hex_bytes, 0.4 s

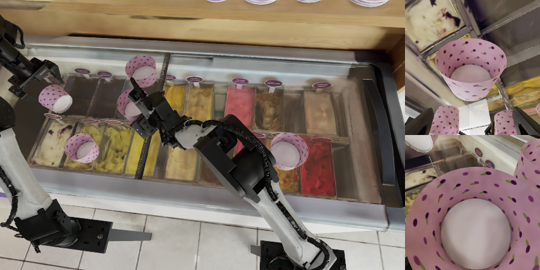R -240 695 395, -68 51 52, 61 0 80, 94. L -526 608 436, 14 99 -9, 55 0 84, 93. Camera 730, -5 91 41, 100 5 0

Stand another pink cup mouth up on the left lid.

8008077F5800800800000800800800800800800013
